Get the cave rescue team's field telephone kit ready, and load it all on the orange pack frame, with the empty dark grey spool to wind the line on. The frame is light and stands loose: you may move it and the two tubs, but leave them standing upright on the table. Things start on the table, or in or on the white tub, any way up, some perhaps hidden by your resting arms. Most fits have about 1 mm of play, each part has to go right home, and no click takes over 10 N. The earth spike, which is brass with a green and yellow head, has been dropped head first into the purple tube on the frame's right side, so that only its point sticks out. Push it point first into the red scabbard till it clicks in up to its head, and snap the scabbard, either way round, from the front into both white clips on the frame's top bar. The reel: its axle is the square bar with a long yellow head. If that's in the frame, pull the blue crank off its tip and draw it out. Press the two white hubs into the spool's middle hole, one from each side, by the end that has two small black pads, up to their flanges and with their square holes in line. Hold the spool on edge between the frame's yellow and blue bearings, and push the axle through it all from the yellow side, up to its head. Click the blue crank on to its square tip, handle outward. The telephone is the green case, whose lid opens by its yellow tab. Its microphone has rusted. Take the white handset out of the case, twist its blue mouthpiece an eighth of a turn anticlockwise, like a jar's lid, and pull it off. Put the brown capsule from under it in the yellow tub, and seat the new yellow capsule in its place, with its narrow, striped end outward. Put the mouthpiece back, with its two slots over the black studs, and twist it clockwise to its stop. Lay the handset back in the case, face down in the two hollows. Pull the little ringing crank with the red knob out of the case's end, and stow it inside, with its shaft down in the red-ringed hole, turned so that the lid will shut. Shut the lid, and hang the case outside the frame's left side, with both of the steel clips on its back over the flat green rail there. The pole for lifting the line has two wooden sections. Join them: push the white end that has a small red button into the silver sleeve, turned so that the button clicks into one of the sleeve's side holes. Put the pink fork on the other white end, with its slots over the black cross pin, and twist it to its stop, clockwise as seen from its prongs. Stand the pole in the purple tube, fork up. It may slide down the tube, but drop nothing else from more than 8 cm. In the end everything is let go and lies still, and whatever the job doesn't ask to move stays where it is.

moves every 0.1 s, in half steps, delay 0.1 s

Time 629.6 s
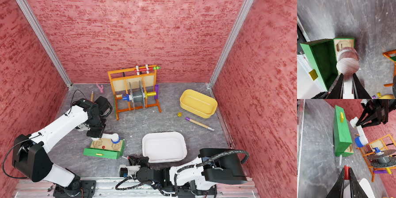C550 R475698314432536563525430567011 L435689340497600498514502599018

L497480502
L497482502
L498482504
L498480504
L498480504
L498480504
L498480504
L498480504
L498484504
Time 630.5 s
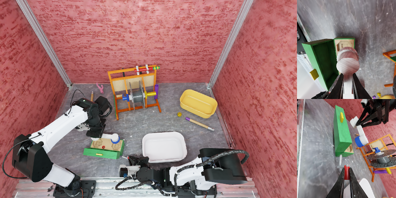C550 R475698314432536563525430567011 L435689340497600498514502599018

L497488499
L499494498
L499494498
L500496500
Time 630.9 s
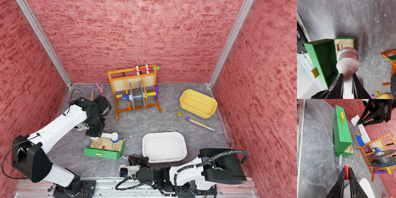C550 R475698314432536563525430567011 L434688340497600499513502599018

L500496500
L500496500
L501496502
L500496500
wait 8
R510472524503508505490 L494498532512498497490
R521444550505514509490 L483498564525498494490
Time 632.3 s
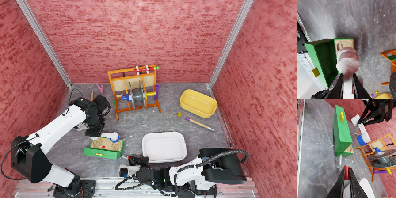C550 R475698314432536564525430567011 L434687340498600499512501599018

R504416572489518516490 L467492603544496494490
R484398585474522523490 L457486629556498496490
R436422567441516527490 L444478638564498501490
R406464546414510524490 L435474638565498507490
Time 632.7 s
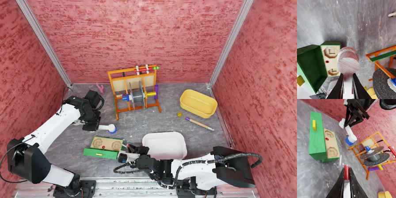C550 R473683326436531570541436565011 L428685353501599517507483598018

R399506531390510520490 L428466628563496511490
R408532521377514517490 L428458624562496513490
R432540516367524513490 L437456604556496515490
R449534512363532514490 L444456588549496515490
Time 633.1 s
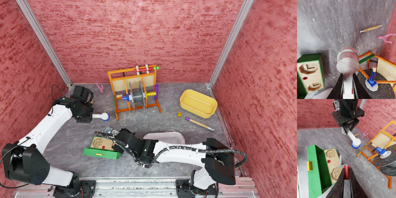C550 R454674336435549558555478581011 L416681368496591541503459591018

R471530506359542511490 L469468564535500511490
R487528501360550509490 L483476545526502508490
R505526492359556504490 L495484534520502506490
R516522488359560500490 L498488527517500504490
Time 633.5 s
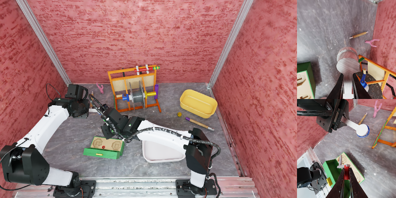C550 R443671344437570535570531564011 L411678375492586551504449586018

R530516484359564495490 L497490525517500504490
R539508479359568492490 L497488523514500503490
R543512467360570485490 L497488523514500503490
R546516456361572480490 L497488523514500503490
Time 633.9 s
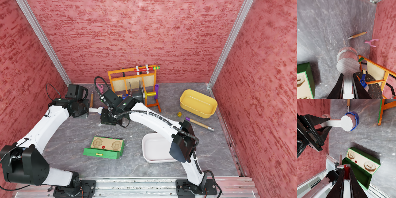C550 R443669349441580510581558510011 L411678375492585552505449586018

R530550435367572467490 L497488523514500503490
R519582416372570456490 L497488523514500503490
R505610401390560448490 L497488523514500503490
R497622396407552444490 L497488523514500503490
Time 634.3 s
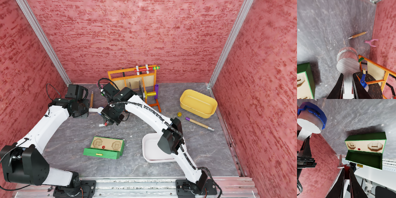C550 R444675346448584484578540452011 L411678375492585552505448586018

R496598406431536453490 L498490520514500503490
R501572425450528465490 L499490517511500503490
R510532454468518478490 L501492513507500500490
R514512470476512487490 L502492511507500500490
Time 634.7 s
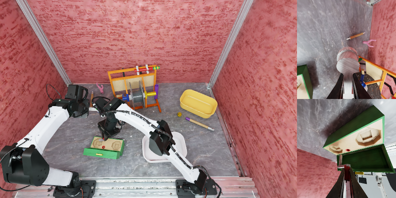C550 R440691334461586468573508433011 L410678376491583555506446584018

R518508480479508489490 L502494511
R519508481482504490490 L501494509
R519508481483504492490 L502494508
R519510481483502492490 L501496506
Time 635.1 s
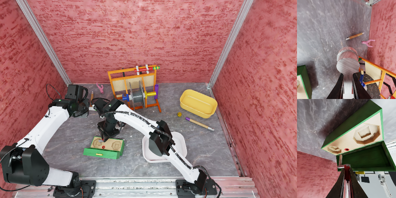C550 R440691334461586468571506430011 L410677377491583555506445583018

R519510481483502492490 L501496506
R519508481483502492490 L501496506
R519508481483502492490 L502496508
R519510481483502492490 L501496506
R519508481483500492490 L501496506
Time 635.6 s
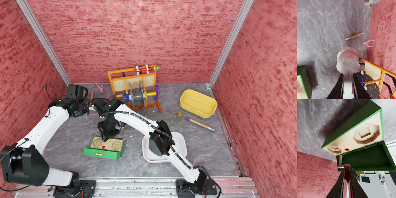C550 R440691334461586468571505429011 L410677377491583556506445583018

R519508481483500492490 L503496505
R519508481483500492490 L502496503
R519510481483500492490 L502496503
R519510481483502492490 L502496503
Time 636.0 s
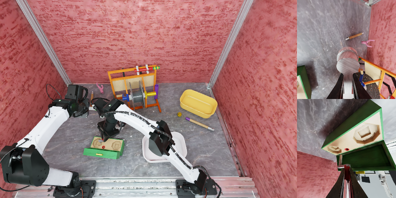C550 R440691334461586467571505429011 L410677377491582556506444583018

R518508484486502492490 L503496505
R518508487487502494490 L502498503
R518508487489500493490 L502498503
R518508487489500493490 L502498503
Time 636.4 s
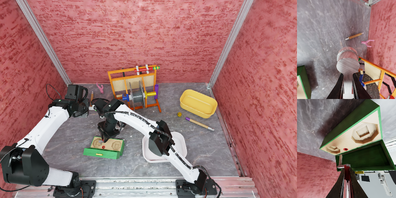C550 R440691333462586466571503429011 L410677377491582556506444583018

R516506488489502493490 L502498503
R516506488489502493490 L502498503
R516506488489502493490 L502498503
R516506488489502493490 L502498503
R516506488489502493490
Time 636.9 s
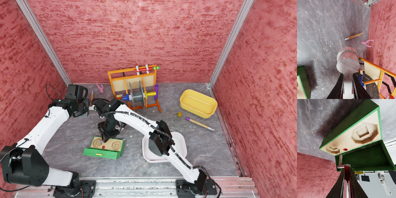C550 R440691333462586466571503429011 L410677378491582557506444582018

R516506488489500493490
R516506488489500493490
R516506488490500495490
R514506489490502495490
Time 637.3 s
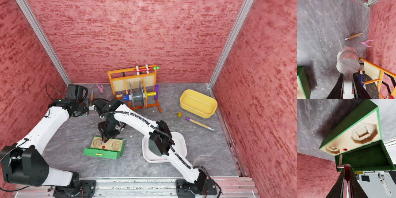C550 R441691333462586466571503429011 L410677378491582557506443582018

R514506489490502495490
R515510486491502496490
R515514486492502498490
R515508486493502500490
R510480489496502505490
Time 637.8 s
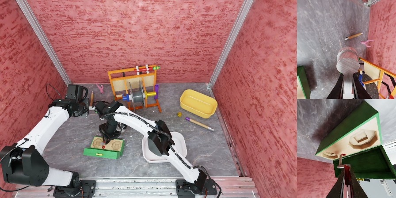C550 R441696332464586464570500429011 L410677378491582557506443582018

R509478492
R509478492
R513478490
R514478489
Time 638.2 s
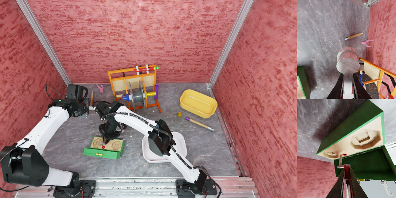C550 R441696333463586465570501429011 L410677378491582557506443582018

R513478487
R513478487
R514478489
R514478489
R514478489
R514478489
R514478489
R520470483493500500490
R527462479490502499490
R527464479490502499490
R526464477490500499490
R519470481493500500490
R515478486494500499490
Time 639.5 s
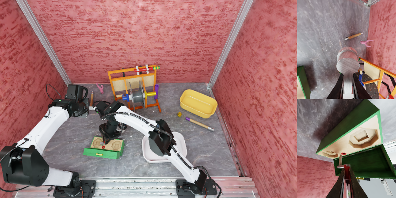C550 R441695332462585464570501429011 L410677378491582557506443582018

R512482488
R509486492
R509484492
R509484492
R513490490
R514494489493500497490
